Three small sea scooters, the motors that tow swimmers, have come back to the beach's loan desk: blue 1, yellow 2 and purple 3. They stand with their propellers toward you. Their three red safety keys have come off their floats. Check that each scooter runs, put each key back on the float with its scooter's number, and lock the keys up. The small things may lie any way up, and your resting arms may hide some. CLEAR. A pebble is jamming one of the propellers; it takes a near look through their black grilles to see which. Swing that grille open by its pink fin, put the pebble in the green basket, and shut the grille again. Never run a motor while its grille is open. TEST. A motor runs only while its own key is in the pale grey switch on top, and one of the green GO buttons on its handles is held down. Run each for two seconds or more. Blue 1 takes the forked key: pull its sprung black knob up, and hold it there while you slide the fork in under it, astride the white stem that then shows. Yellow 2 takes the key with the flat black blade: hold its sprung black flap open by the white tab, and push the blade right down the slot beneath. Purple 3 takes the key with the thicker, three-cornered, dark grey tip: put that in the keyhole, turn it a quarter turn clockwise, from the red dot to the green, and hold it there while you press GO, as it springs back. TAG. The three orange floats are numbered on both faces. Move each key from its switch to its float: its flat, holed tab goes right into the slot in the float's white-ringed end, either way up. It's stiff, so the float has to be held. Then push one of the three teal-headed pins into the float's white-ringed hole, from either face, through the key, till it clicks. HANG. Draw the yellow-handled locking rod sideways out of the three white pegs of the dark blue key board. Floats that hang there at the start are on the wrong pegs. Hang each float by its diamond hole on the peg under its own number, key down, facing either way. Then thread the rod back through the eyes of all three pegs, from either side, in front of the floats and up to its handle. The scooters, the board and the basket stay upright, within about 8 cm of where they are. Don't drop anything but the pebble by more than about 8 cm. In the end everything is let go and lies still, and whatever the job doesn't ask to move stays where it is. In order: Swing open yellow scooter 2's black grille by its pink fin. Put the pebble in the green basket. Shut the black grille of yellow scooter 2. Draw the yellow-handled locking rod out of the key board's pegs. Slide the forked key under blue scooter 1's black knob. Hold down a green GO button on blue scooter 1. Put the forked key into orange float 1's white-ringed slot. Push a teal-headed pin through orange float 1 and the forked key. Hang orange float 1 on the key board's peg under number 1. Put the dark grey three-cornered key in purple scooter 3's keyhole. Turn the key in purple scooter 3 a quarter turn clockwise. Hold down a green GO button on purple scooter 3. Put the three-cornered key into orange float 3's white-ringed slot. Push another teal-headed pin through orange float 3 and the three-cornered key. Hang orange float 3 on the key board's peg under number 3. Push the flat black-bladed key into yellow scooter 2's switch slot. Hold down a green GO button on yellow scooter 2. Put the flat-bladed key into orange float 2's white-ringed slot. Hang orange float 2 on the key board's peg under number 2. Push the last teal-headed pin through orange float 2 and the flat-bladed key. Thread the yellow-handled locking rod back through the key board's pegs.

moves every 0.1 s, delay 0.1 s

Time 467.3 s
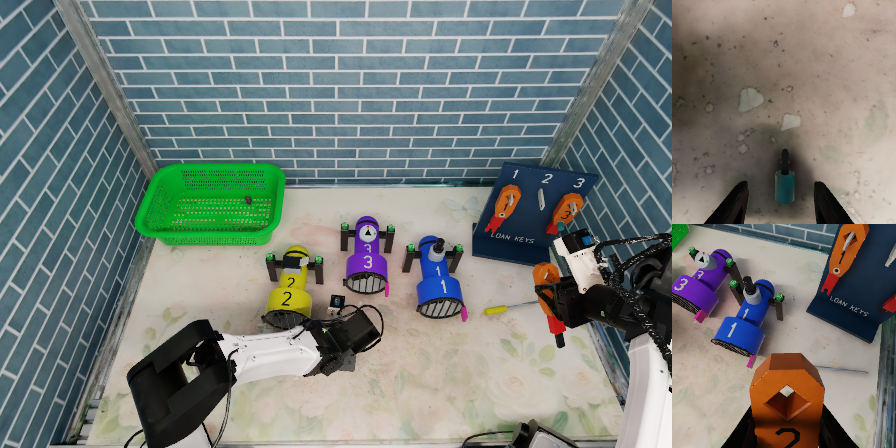C551 R594657335476568569595500532040 L496718332501591542599504488045

L501505497
L501503498
L502501499
hold
hold
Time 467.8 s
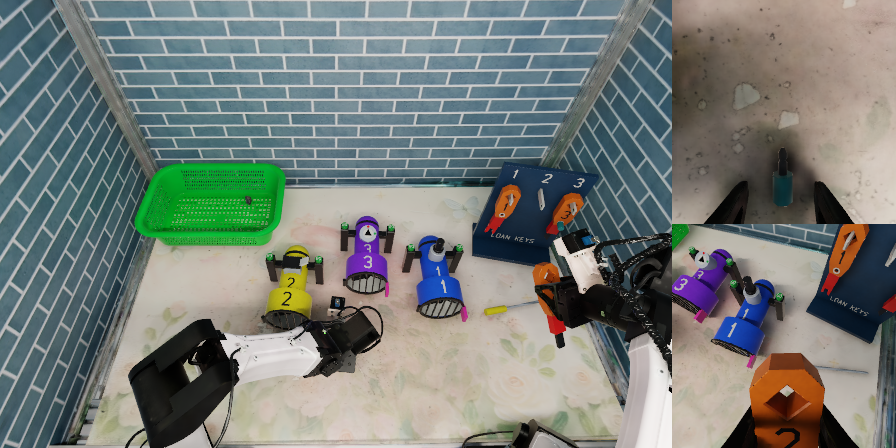C551 R594657335476568569595500532040 L497720332502591541599503487045

hold
hold
R489501501497498502490 L500500500500499500460
R479502503494496505490 L500500500500499500460
R471503503490496507490 L500500500500499500476
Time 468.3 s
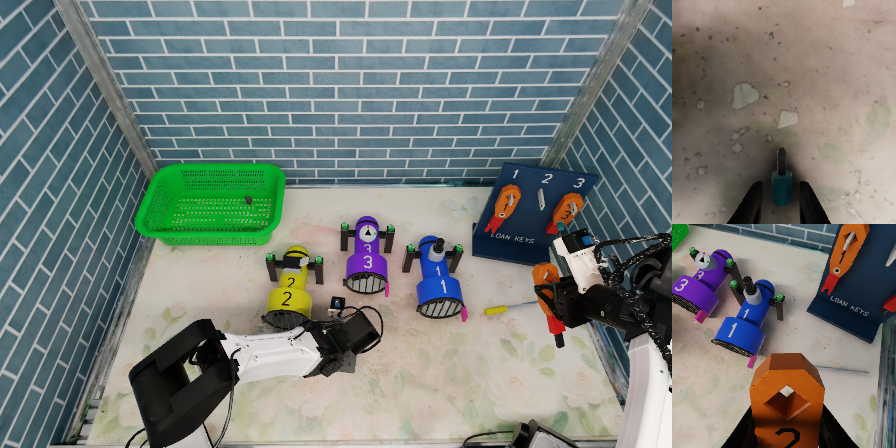C551 R593657335475568569594502533040 L497720332502591540599503487018

R471504503488497508490 L500499500500499500490
R473501503487499507490 L500499500500500500489
R474500503487500506490 L500499500500500500489
R473500503487500506490 L500494500
R473501502487500506490 L500489500
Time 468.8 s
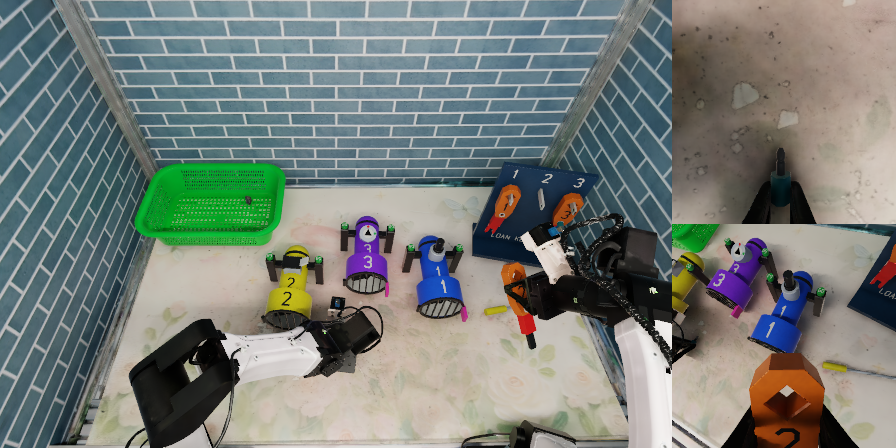C551 R580659337462574556590516540040 L497720332502591540599503487012

R473501502487500506490 L500478499502501500490
R472501502487500506490 L502467499503502499490
R471500503487500506490 L502460500509506499490
R470500503487500506490 L502457502513510499490
R469500503486500506490 L500460501518514500490
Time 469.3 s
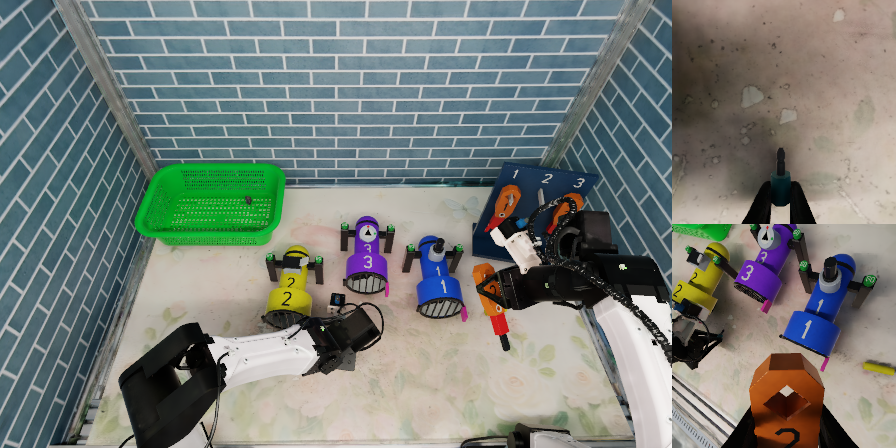C551 R568661338452578541586531540040 L497713331503591542599503485012

R468500502486500506490 L497465501521516502490
R466499502486499506490 L495469501523517503490
R465499501486499506490 L499467503525517502490
R464498501486499506490 L502463505526517501490
R463498501486499507490 L504461506527517500490
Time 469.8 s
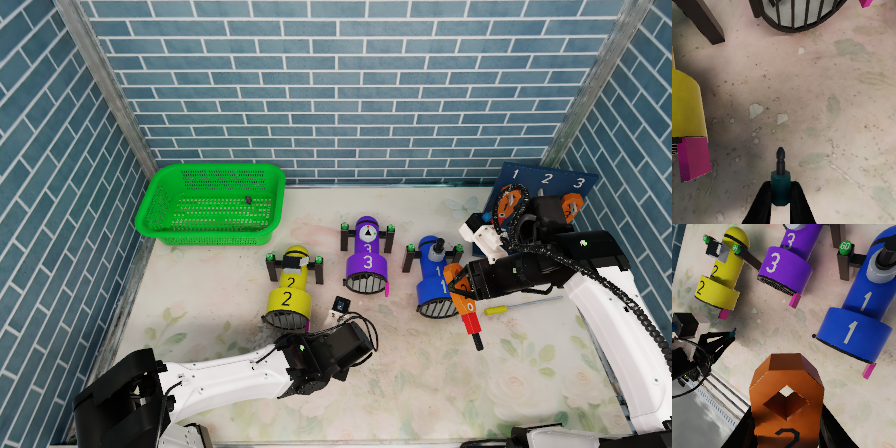C551 R555662339446580525582544537040 L496704329513580558594510466012

R462498501486499507490 L504459505527517500490
R460499500486498507490 L504459504527517500490
R459498500486498507490 L505458502528516500490
R459498500486498507490 L506457501528516500490
R458497501486499507490 L506457500528516500490
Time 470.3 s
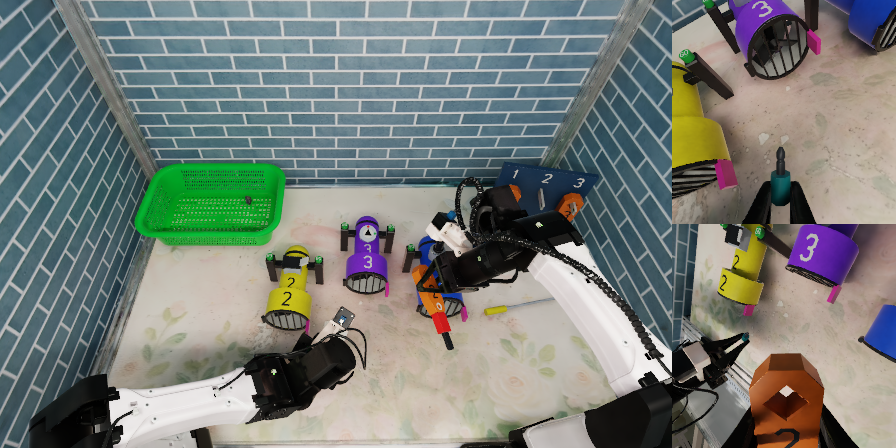C551 R540664339439579509577556531040 L496694328527563573583523450012

R458497500486499507490 L505455499528515499490
R457498500486498507490 L505455498528515499490
R456498501486498508490 L506454496527514499490
R458498501487498507490 L508458498523511498490
R462497500488499507490 L510462500519508497490
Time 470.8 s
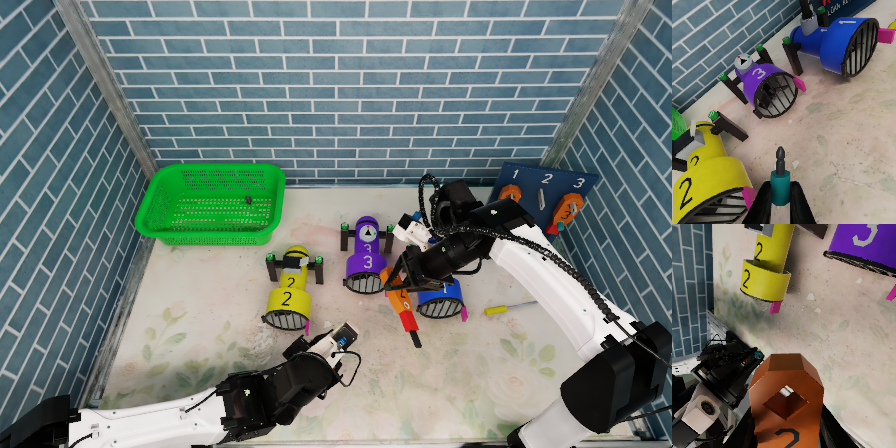C551 R525665340434575494572566522040 L497684326542542580571540442012

R468496499490499506490 L509468501514506497490
R478495500493499505490 L506475501510504497490
R481496500495499504490 L506478502507502496490
R482497500495499503490 L506478502506501495490
R481497499495498503490 L507478503505501494490
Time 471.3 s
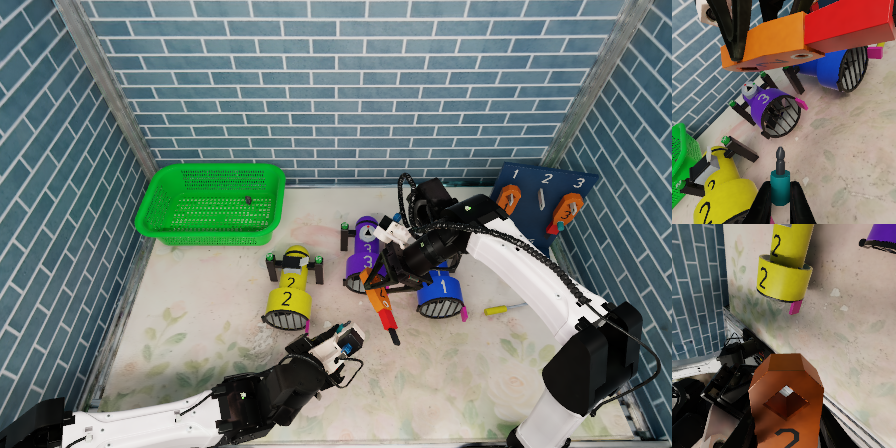C551 R517665340430570486569571515040 L499679326546534582566549442012

R481498500496498503490 L508477503504500494490
R483498500496498503490 L508476504504500493490
R484498500496499502490 L509475504504500493490
R484498500496498502490 L508476504504500493490
R486498499497498502490 L508477503504500493490
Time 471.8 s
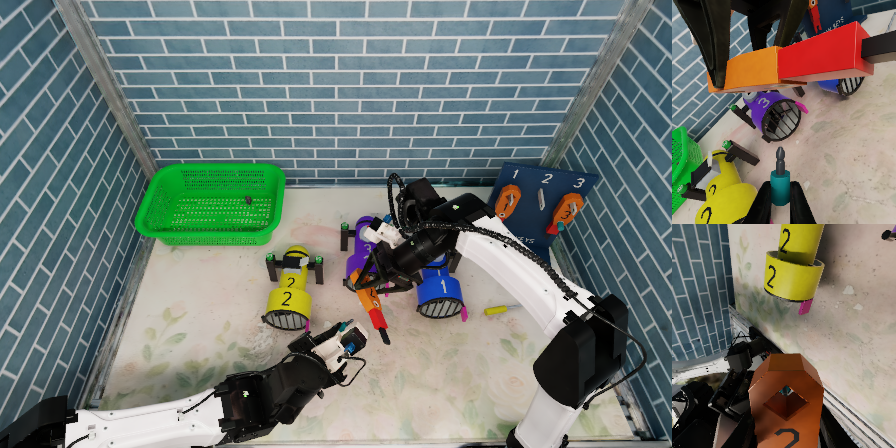C551 R512665340429568482567573512040 L500678327547533582565549443012

R489499499498498502490 L506477503504500493490
R492498499 L505477502504500493490
R493498500 L505478502504500493490
R493499500 L505478502504500493490
R494499500 L505478502503500493490
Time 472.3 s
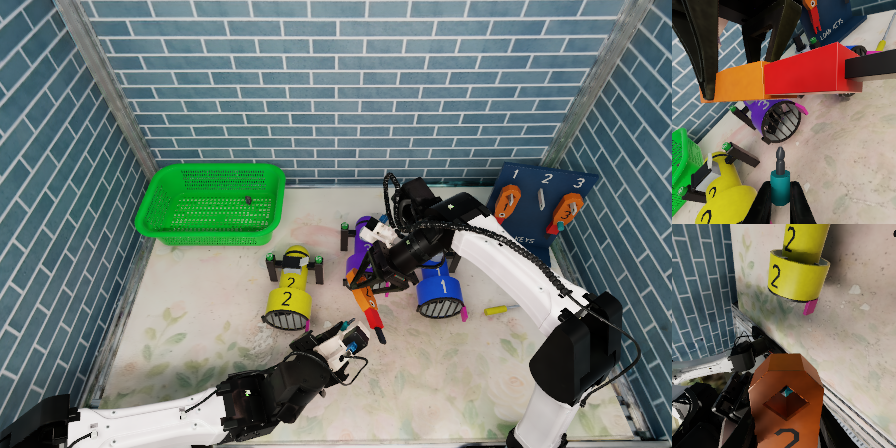C551 R511665340428567481566574512040 L501677327547533582565550443012

R495499499 L504481502503500494490
R497499499 L502486501502500495490
L500493500501500497490
L499497500
hold
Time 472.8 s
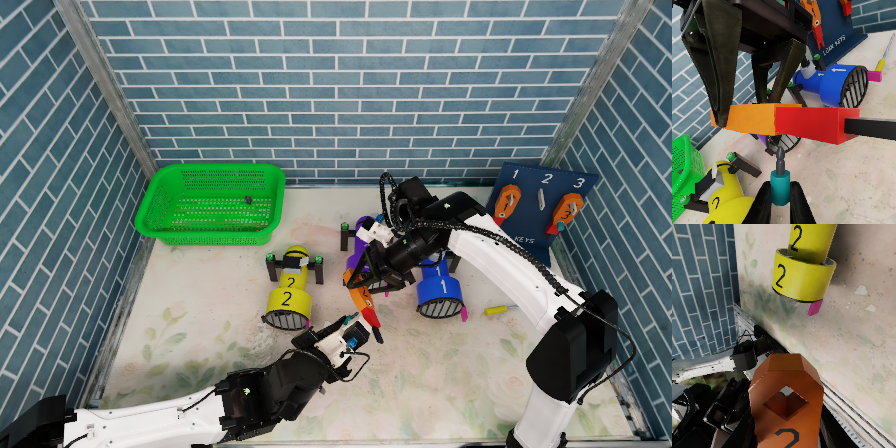C551 R509665340428566480565575512040 L502672328549528583568547444012

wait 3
L501501501
L503500503500499501490
L503500503
L503500502
L502501502
L502502502
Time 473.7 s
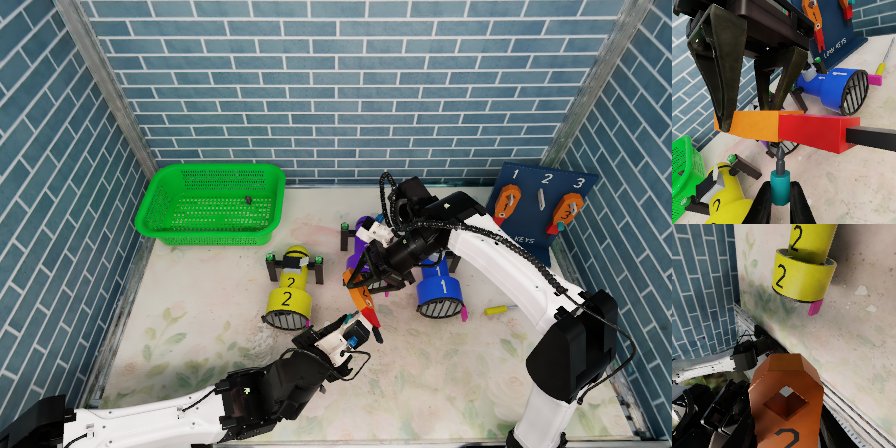C551 R509665340428566480565575512040 L502671328549528583568547444012

L502502502
L502502501
hold
hold
hold
hold
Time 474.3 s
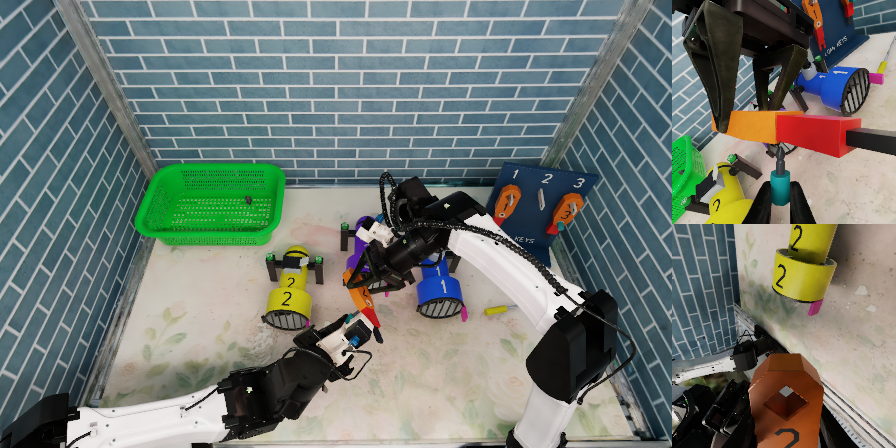C551 R509665340428566480565575512040 L503672328548528583568547444012

L502499501
L504498502
L504497502
L503498502
L502498501
L502498501
L502499501
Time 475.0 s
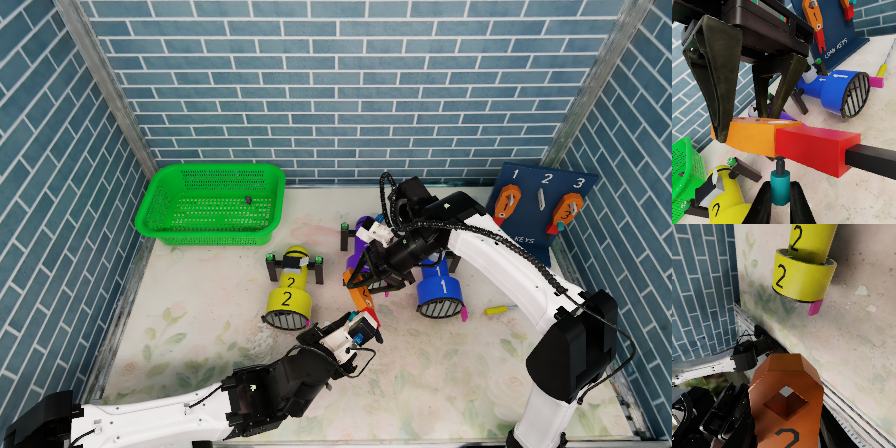C551 R509665340428566480565575512040 L504671329548528583568547445012

hold
hold
L500502500
L500502500
L500502500
hold
L500502500
hold
L500502500
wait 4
R499501500 L503496500500501499490
R499503499 L506490500501501497490
R498504498499499499490 L511482501501501495490
R498506498 L514477501502502493490
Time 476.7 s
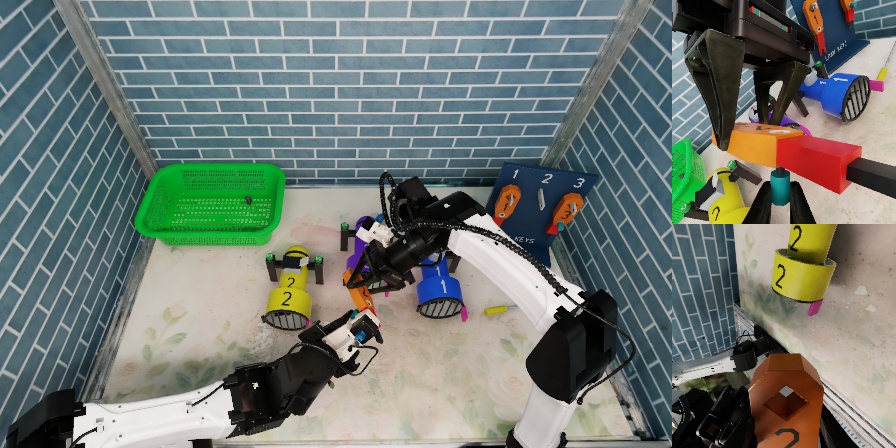C551 R509665340428566480566575512040 L505669329548527583569547445012

R498505498 L513478501502501494490
R498504499 L510480501502501494490
R497506497 L511472500503502491490
R495507496498498499490 L513465499504503487490
R494508495498498499490 L515458498505504484490
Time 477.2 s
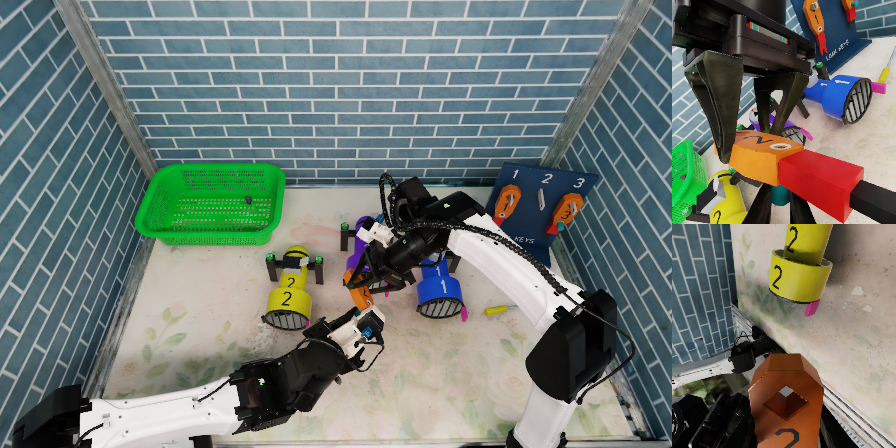C551 R509665341429567480566574512040 L507668330547528584568548445012

R494510494498497499490 L516451498506504481490
R494509494498497499490 L516451498506504481490
R494509494498498499490 L516451498506504481490
R495507496 L513460499505503485490
R496505497498499500490 L509468500504502488490
R497503498 L507474501503501490490
R497503498 L507475501503501491490
R498502498499499501490 L506479501502501492490
R498501498 L505483500502501494490
R499501498 L504486500502501495490
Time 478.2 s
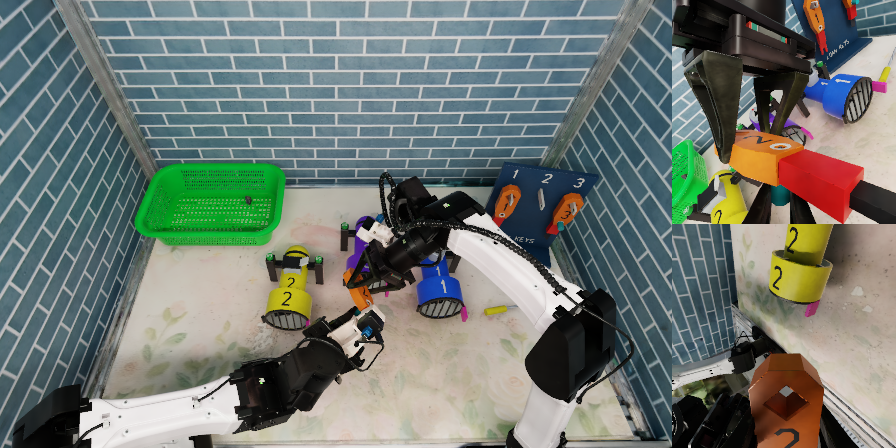C551 R509665341429567480566574512040 L507668330547529584568548445012

R499500498 L503489500501500496490
R500499499 L502492501501500497490
R500499499499500501490 L501495501500500498490
R500498500 L501498500500500500490
R500498500 L501498500
R500498500 L501498500
R500498500 L501498500
R500498500 L501498500
R500498500 L501498500
R499498499 L501498500
R499498499 L501498500
R499498499 L501498499
R499498499
hold
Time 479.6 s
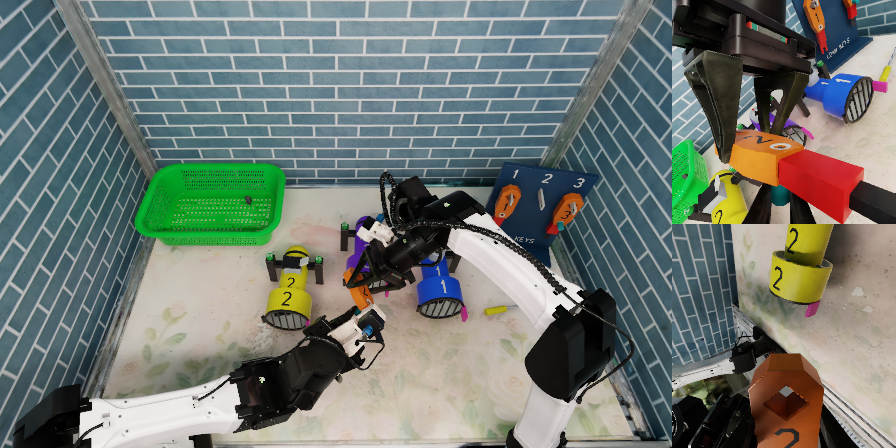C551 R509665341428567480566574512040 L507668330546529584568548445012

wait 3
L500499500500500499522
L500499500500500499522
L500499500500500499518
hold
R501503501
R502503502
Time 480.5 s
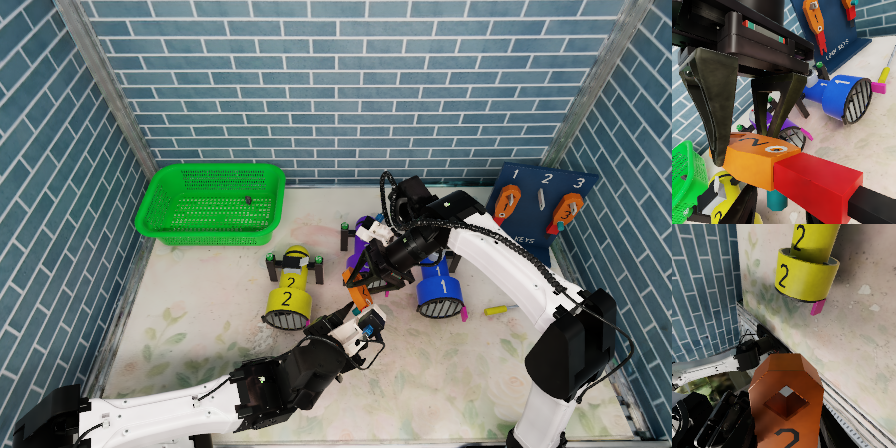C551 R509664340427565479564576511040 L507668330547529583568548445032

R502503502 L500500500
R502503502 L500500499
R502503502 L497499494
R502502502 L495498489
R501502501 L490496487
L486497486
R502501501501501500490 L483500489499498502500
R503501501 L481505490498498504500
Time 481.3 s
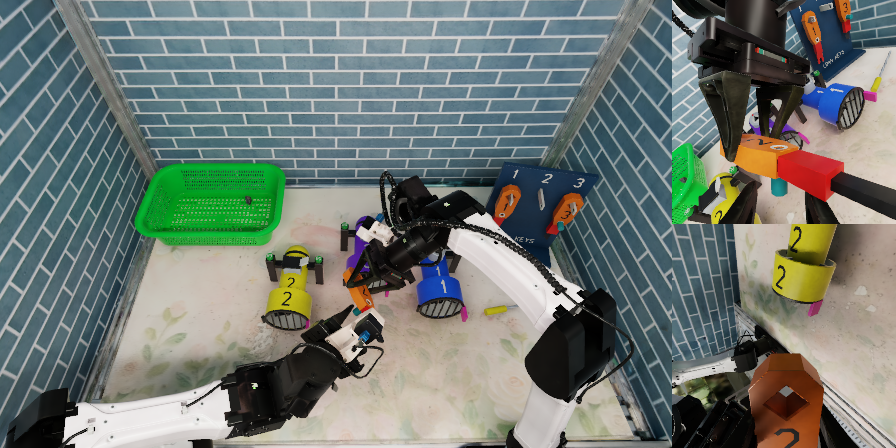C551 R509665341428566480566575512040 L506663326550526583569546444032

R516500507507504499490 L478509495497497505500
R530498512513508497490 L477511498496497505500
R533496512514508497490 L479513500496496505500
R538487517519510498490 L477515502495497505500
R538485519521510498490 L474516506493496505500
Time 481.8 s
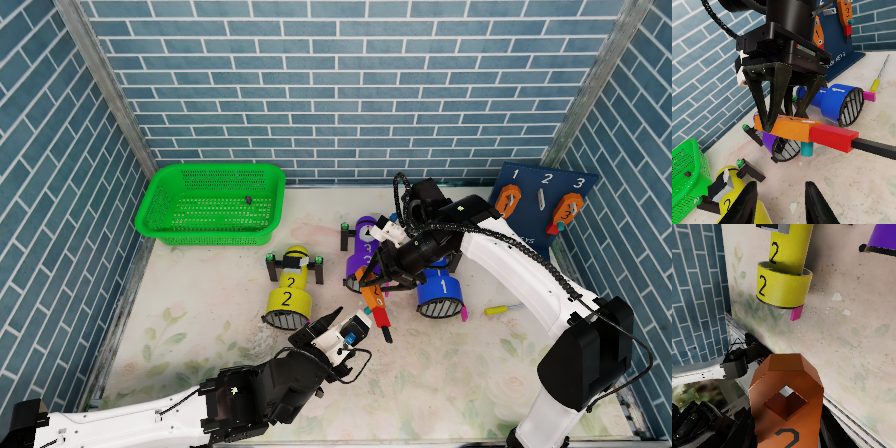C551 R516666343430570489569571512040 L502661325549527583570544444032

R533490516518508498490 L475516506494497505500
R534489519519509497490 L475516505493498505500
R535488521521510497490 L474517505492498505500
R530490517518509497490 L477518505492499505500
R533486519520510497490 L476517504491499504500
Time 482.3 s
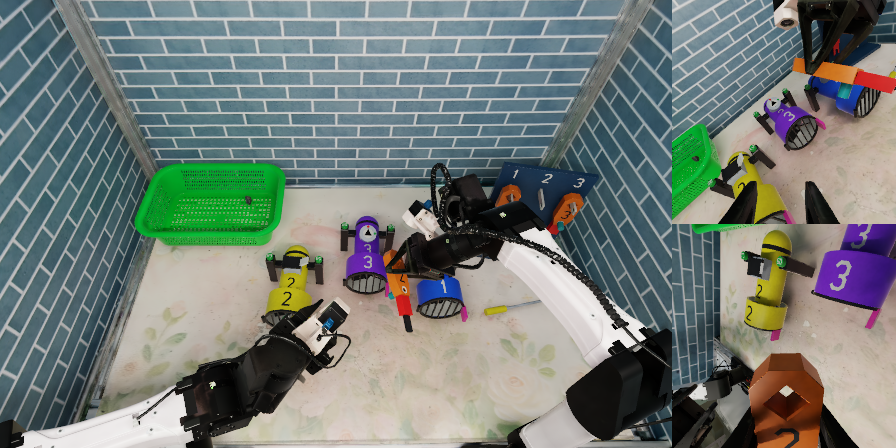C551 R529663348433573513574565517040 L493661329545531584574541446032

R535483521521511497490 L475517504490499504500
R530487518518509497490 L478516503491499504500
R534484519520511496490 L477513502491499503500
R535483520522511496490 L476511502491499502500
R530486517519509496490 L479509501492499502500
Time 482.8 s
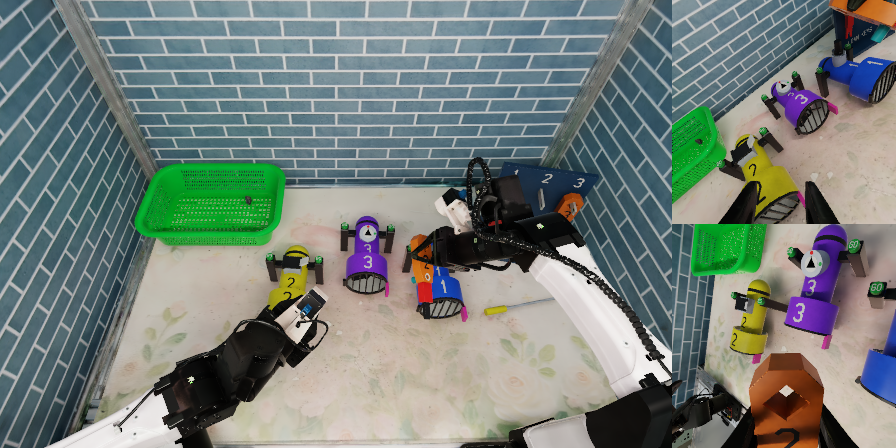C551 R541659353439571535579558519040 L484663332541538583576537446032

R533483520520511495490 L478507501492499501500
R535482522522511495490 L478507500492500501500
R530486518519510496490 L481508500493500501500
R534485519521511495490 L481507498493500501500
R536483521523512494490 L480507498492500502500
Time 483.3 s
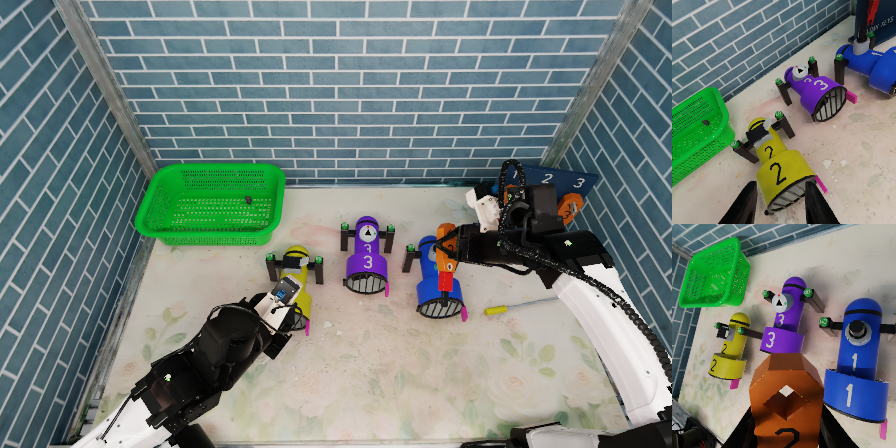C551 R554656359451566557586549517040 L474664335537543583580531448032

R529485518520510494490 L483506498493500502500
R534484521522511493490 L481506497493500502500
R537483523524512492490 L481507496492500501500
R531486518520510494490 L483507497493500502500
R535486520522512493490 L484507496493500501500
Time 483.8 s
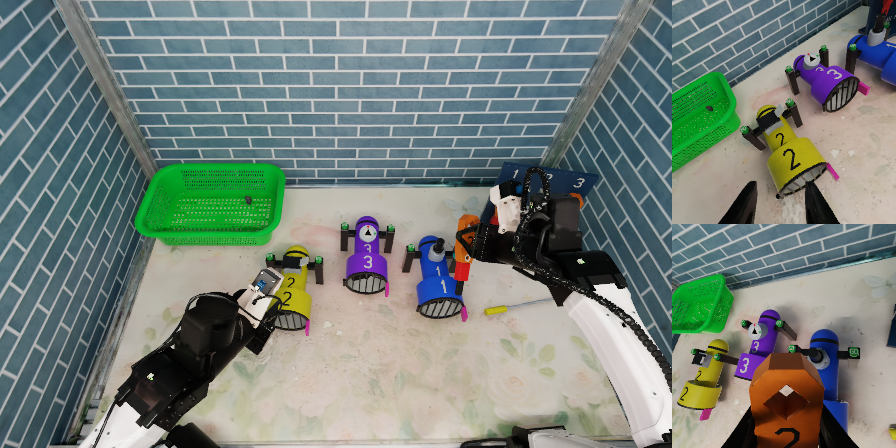C551 R565656363463559572591540515040 L466664337532547582583528451032

R537486523525512492490 L483507495493501501500
R531487519521510493490 L485507496494500501500
R535487520522512492490 L485506495493500501500
R537485522525512490490 L485506495493501501500
R533488519523511491490 L486505495493501501500
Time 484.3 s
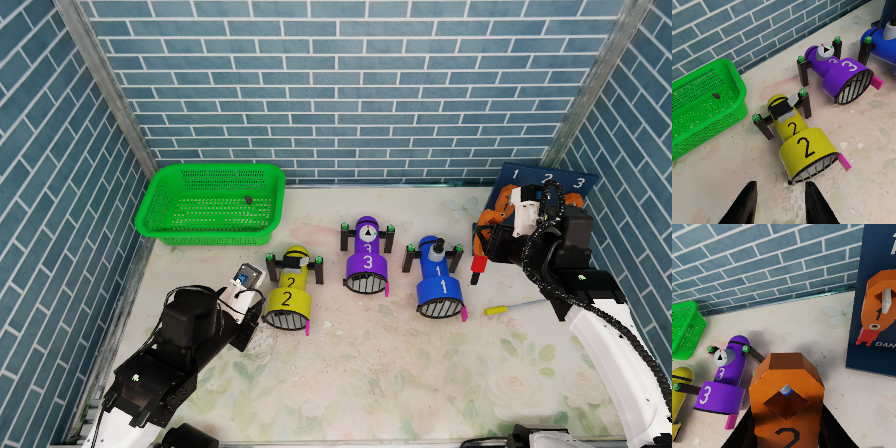C551 R576659368477548584595530509040 L459664337530551581585524454032

R537490519523512490490 L485507495493500501500
R538488520525512490490 L487509494492501500500
R533487517523511491490 L488509495493500500500
R536493516523512490490 L486509495492500500500
R538494517524513489490 L485508495492500500500
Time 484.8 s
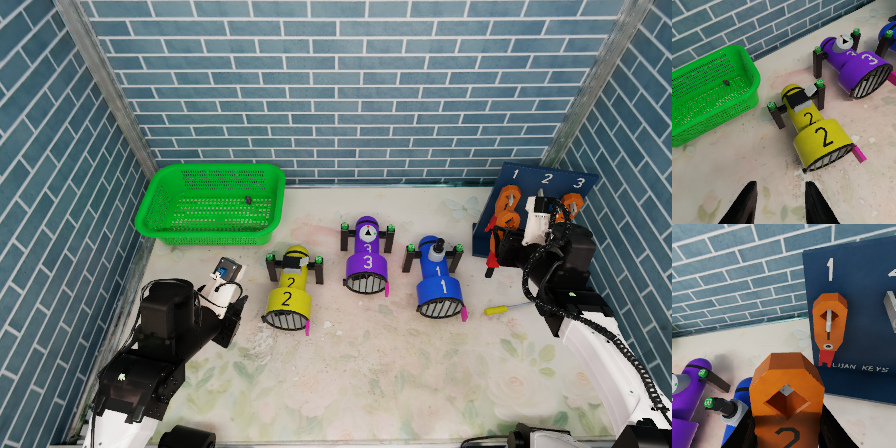C551 R588665374493534594598519500040 L451664338526555580588521457032

R531492513521510491490 L487507496493500500500
R534493511521512490490 L488508495492501499500
R534489510523512489490 L486509495492501499500
R538494508524514488490 L480508495491499498500
R540498505524514488490 L479508495491499497500
